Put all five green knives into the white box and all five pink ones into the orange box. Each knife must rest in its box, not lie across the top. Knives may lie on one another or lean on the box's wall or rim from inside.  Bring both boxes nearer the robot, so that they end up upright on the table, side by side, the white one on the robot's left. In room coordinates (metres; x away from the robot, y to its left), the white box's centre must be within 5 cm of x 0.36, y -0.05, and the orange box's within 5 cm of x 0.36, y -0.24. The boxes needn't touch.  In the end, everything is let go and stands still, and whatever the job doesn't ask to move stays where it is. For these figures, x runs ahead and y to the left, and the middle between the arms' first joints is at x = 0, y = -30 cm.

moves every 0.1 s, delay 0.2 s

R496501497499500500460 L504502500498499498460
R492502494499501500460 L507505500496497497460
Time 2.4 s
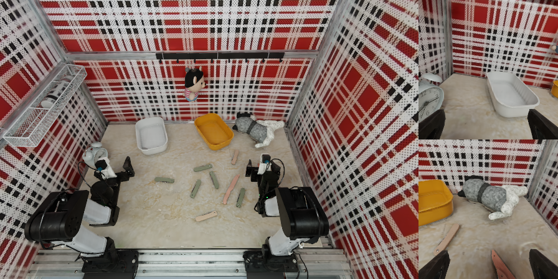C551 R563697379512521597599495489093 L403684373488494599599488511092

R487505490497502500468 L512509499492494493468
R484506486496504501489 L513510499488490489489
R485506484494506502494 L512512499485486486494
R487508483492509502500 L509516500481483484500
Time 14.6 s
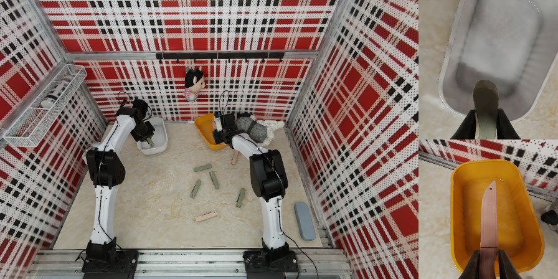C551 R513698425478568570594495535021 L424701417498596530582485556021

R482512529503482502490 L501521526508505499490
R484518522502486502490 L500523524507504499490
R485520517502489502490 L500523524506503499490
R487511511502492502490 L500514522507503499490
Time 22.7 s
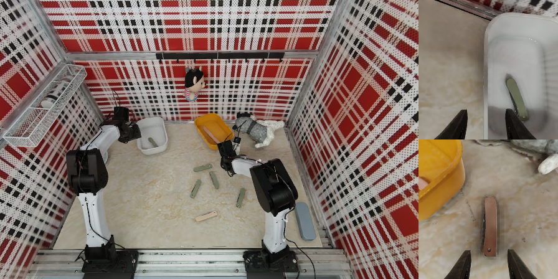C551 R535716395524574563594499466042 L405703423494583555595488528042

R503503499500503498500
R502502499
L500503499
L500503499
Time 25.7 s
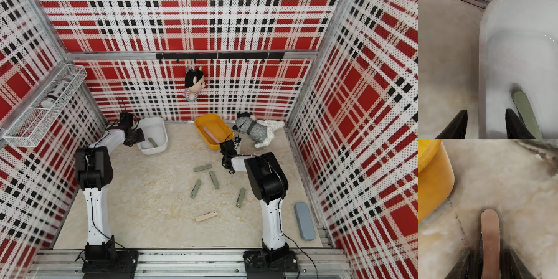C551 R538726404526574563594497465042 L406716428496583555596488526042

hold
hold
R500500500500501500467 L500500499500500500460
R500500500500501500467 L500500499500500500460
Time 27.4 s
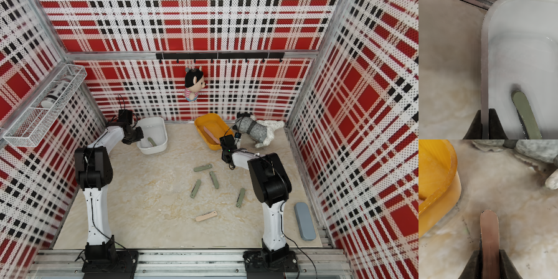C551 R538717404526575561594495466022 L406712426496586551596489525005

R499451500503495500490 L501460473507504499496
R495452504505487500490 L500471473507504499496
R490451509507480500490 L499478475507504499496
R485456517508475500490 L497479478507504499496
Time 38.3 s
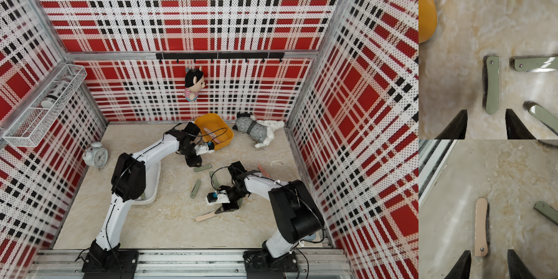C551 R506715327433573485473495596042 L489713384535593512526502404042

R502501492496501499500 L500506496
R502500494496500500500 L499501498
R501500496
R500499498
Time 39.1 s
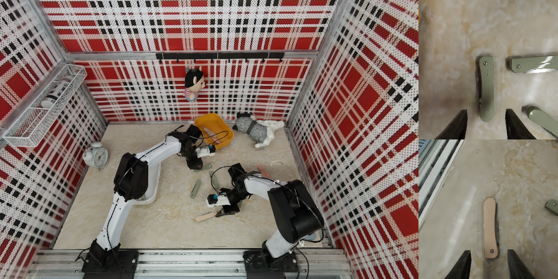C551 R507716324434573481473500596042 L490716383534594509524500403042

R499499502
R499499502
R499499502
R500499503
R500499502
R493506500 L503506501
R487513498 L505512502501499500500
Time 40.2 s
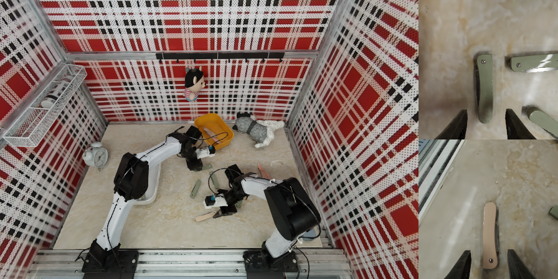C551 R504718324434572480471499596042 L490718382534594508524500403042

R490515498501503499500 L507519503
R492514500501503499500 L506517503
R495511502501503498500 L505512503
R496510501501503498500 L506510503
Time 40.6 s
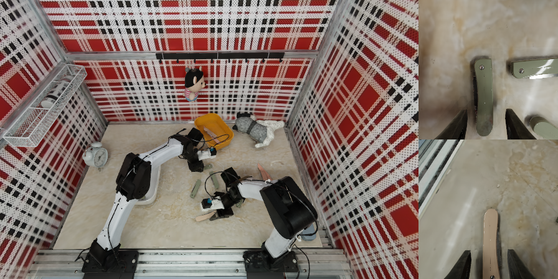C551 R500721322433572480471499596042 L492722382534594508524499403042

R497510500501503498500 L506510503
R496512499501503498500 L506512502501497501500
R497513498501502497500 L506514502
R498511500501502497500 L505512502
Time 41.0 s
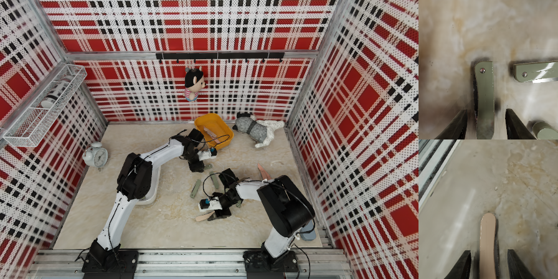C551 R498723322432571481472499596042 L492723383534594508524500403042

R500508501501503497500 L503511503
R502507502501503497500 L501509503
R503507501501503497500 L501507504
R503507501501502497500 L501507504
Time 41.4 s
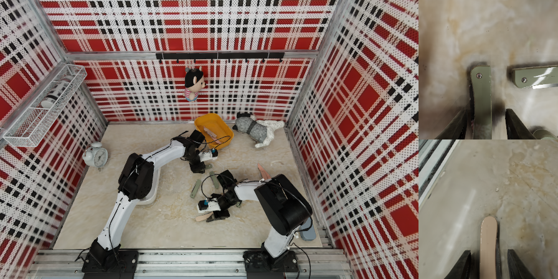C551 R497724322432571481472499596042 L493724382534594508525499403042

R503507500501502497500 L501507503
R502506500501501498500 L501506503
R502504500 L501503502
R501502501 L501501502
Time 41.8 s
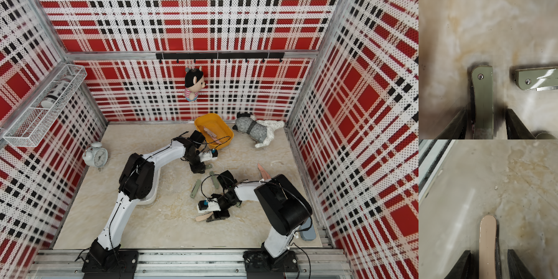C551 R497725322433572482473499596042 L493726383533594509526500403042

L500501501
hold
hold
hold
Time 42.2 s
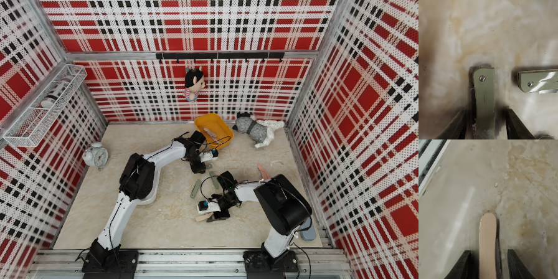C551 R497726322434573483474499596042 L494726383533594510527501404042

R500500500500500500467 L500501500500500500467
R500500500500500500467 L500501500500500500467
R500499500500500500483 L500501499499501500482
R500499500500500500489 L499501498499501500489
R500499500500500500489 L499501498499501500489
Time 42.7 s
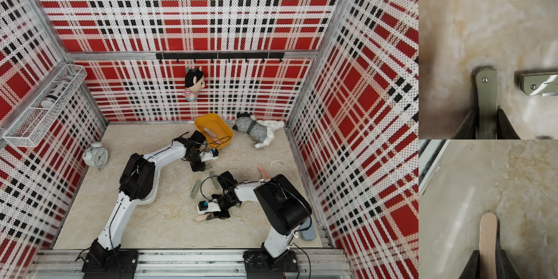C551 R497726322434573483474499596022 L494726384534594511527502404021

R500499500500500500489 L499501498499500500489
R500489500 L498494498
R500479500500501500490 L497487498
R500467503501503500490 L493479497
R498456509502504502490 L489470497499501500490
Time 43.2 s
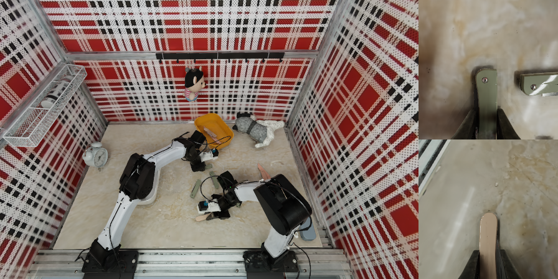C551 R497726322434573483474499596022 L494726384533594511527502404021

R498454515502506502490 L483464498
R499457518501508501490 L479458498
R501464522500510501490 L474454500502502497490
R503468528500511501490 L472450501503502496490
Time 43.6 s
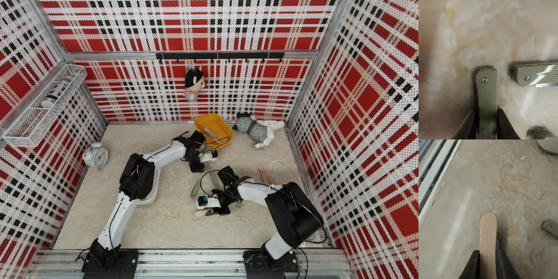C551 R497716323433572486476497597022 L492726382531595507526499404021

R504473535500512502490 L473451500504503495490
R503476538501512502490 L474454498504504495490
R502482540501511502490 L474458496503504495490
R501489541501511502490 L473460497503505495490
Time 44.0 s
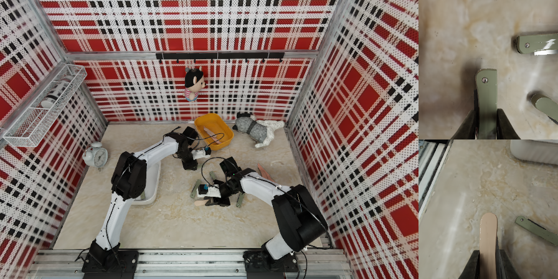C551 R497707333430571494487496599022 L483719381530595505526497404021

R501493542501511502490 L472461497503505495490
R501493544502511502490 L472461496503505496490
R500492548504512503490 L472461495503505496490
R500490550505512503490 L473462494503505495490
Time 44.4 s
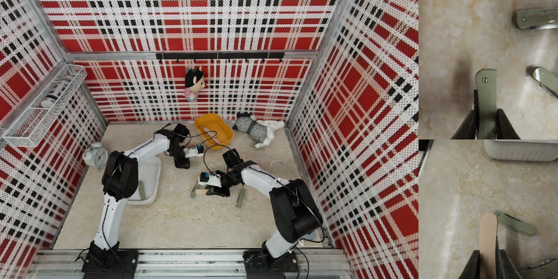C551 R498705343430571500498498600022 L474715381530595503524496403021

R500491551506512503490 L472463493502506495490
R500490551506512503490 L471464493502506496490
R500490552506512504490 L471464493502506496490
R500490552505512504490 L472464491502506496490
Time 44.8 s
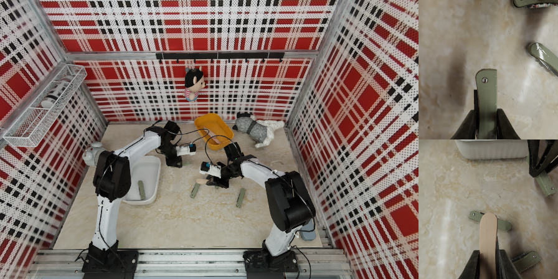C551 R498705356429570509509497600022 L465710380531595501521495402021

R501490552506512504490 L472464490502506496490
R501490552506512503490 L472464489502507495490
R501490552506512503490 L471465489502507495490
R501489553506512503490 L471466489501506496490
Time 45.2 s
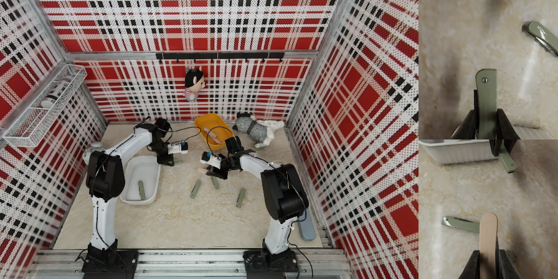C551 R499705367429569516518496598022 L457707380531595499518493402021

R502489553506513503490 L472466488501506496490
R503489552506513503490 L473465488501506496490
R503489553506513503490 L473463490503507496490
R503489554506513503490 L473460491504507495490
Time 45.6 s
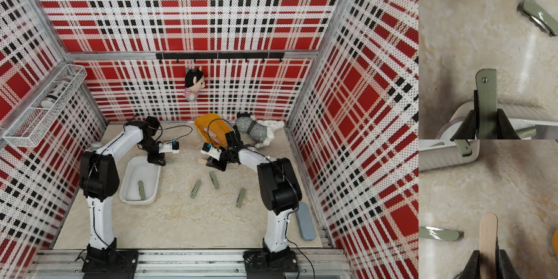C551 R499705382431568526530494595022 L447704378531595495514490402021

R503489554506513503490 L472461491504506495490
R504489553506513503490 L472463490504506495490
R504489553507513503490 L472469490503506496490
R505488553507513503490 L472473489503506496490
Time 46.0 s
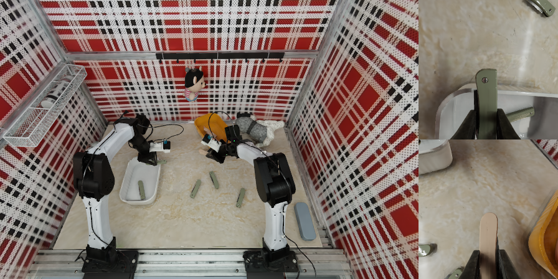C551 R499705393433566533539493592022 L438701377531595492510488401021

R505488553507513503490 L474480490504506496490
R505488554507513503490 L475486490504506496490
R506488554507514503490 L480495490503506496490
R506488553506514503490 L484501491503505497490
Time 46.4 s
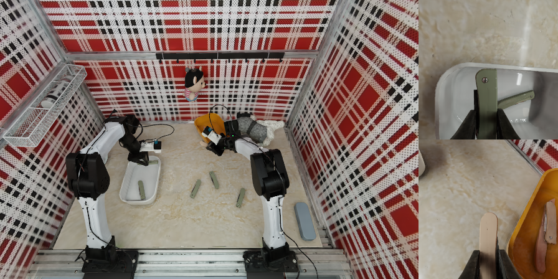C551 R499705408437565542550492586022 L428700376532594490506487401021

R507489553506514503490 L490506494504505497490
R507490553506514503490 L492510497504504497490
R508494551506514503490 L495512499505504497490
R508498549505514503490 L496515501505503497490
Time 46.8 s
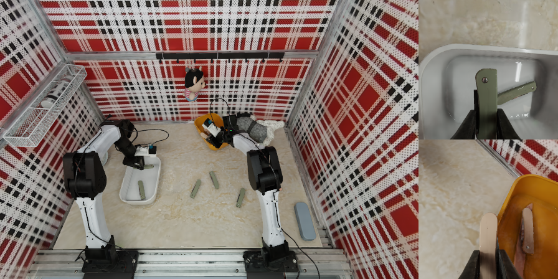C551 R500705422441562551560491580022 L423705373532594486502484401021

R508504546505513503490 L498519501504502498490
R509506543505512502490 L498519502504502498490
R509504533504509502490 L498513503503501498490
R508504527504508502490 L498512502502501498490
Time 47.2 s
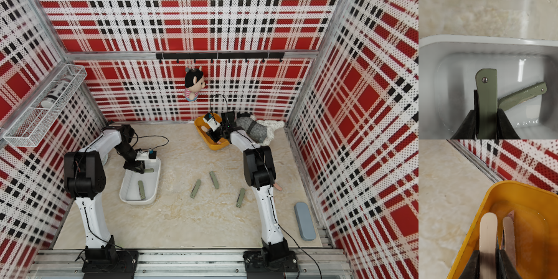C551 R500708434446560558568491573022 L422712372533594487500486401021

R508503522505507502490 L498510501502501498490
R507502521505506501490 L498509499
R506502520506505501490 L498508498
R505497520507504501490 L498504499
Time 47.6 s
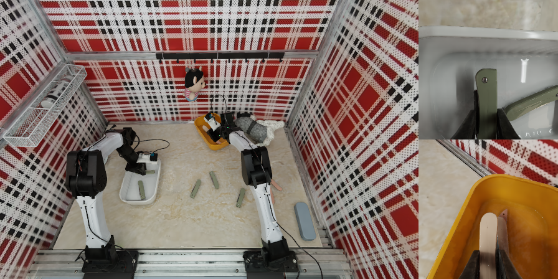C551 R501713439449561561572492569022 L422717373533594487499487401021

R505495517507504502490 L498502499
R505493517508504502490 L498502498
R504493516508503502490 L498502497
R504497515507503501490 L498503497
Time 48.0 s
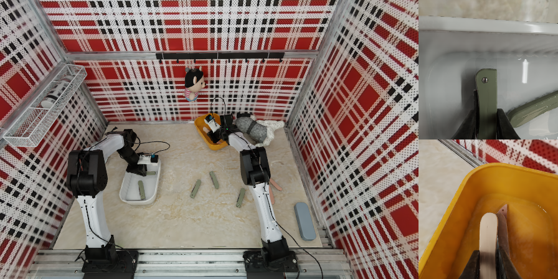C551 R501717441450562561573492568022 L422720374533594488498488401021

R505501513506503501490 L498502497
R505500512505503501490 L498500497
R505496512506503501490 L498498496
R504495511506503501490 L498497497
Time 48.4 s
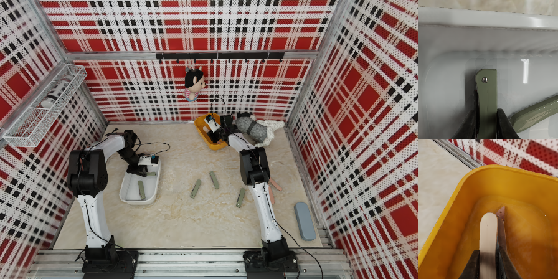C551 R501718442450560563574492567022 L422722374533594488498488401021

R504495511506502501490 L498497496
R504496510505502501490 L499496497
R504496509504502501490 L500496498
R504497508504502501490 L502495500
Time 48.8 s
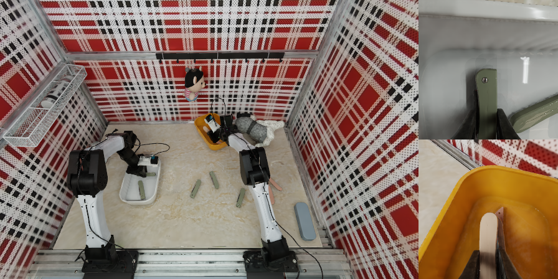C551 R501718442451559564574491566022 L421723373533594488498488401021

R504497506503502500490 L502495500
R503497505 L501495499
R502499502 L501496500
L500496499
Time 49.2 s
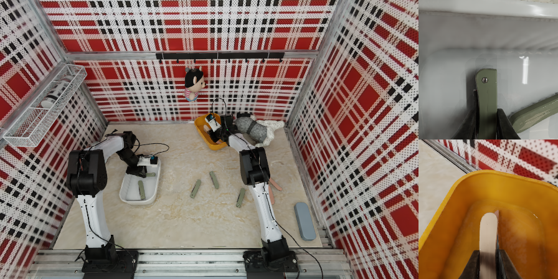C551 R502717444451557566575489565022 L421723373534593488498488401021

L500496500
L500496500
L500496500
L500496500
L500497501
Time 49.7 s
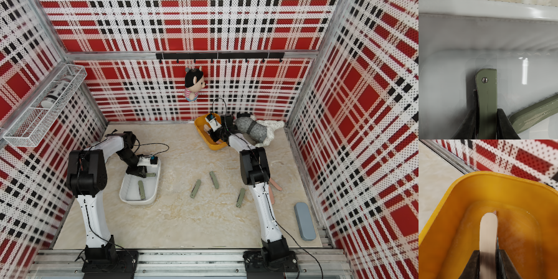C551 R503717445452556567576489564022 L421722373534593487498487401021

hold
hold
hold
hold
